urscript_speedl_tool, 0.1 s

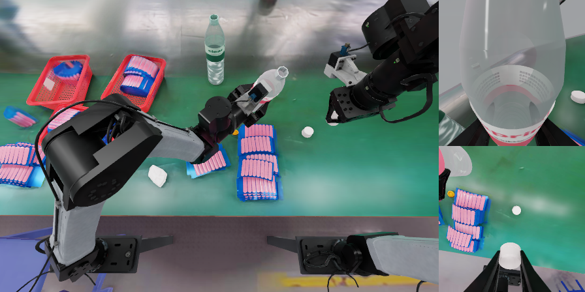R 274 375 244, 0 99 15, 97 -3 23, 31. L 116 424 356, 71 0 70, 66 34 -67, 57. Camera 553, -1 91 41, 100 1 0

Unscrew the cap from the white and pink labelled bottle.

speedl(in_tool([-0.032, 0.013, 0.144, 0.04, -0.22, 0.22]), a=5) # right
rq_move(184) # right
speedl(in_tool([0.015, -0.005, 0.000, 0.01, 0.03, -0.05]), a=5) # left
rq_move(114) # left
